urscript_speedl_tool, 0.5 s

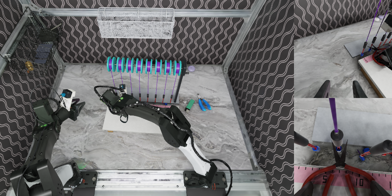R -111 836 503, 1 80 60, 100 -3 2, 78. L -320 739 460, 45 37 81, 87 0 -49, 32. Camera 921, 1 83 55, 100 -1 0

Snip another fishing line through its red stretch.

speedl(in_tool([-0.003, 0.009, -0.012, -0.03, -0.01, -0.02]), a=5) # right
rq_move(33) # right
speedl(in_tool([0.000, 0.000, 0.000, 0.00, 0.00, 0.00]), a=5) # left
rq_move(166) # left
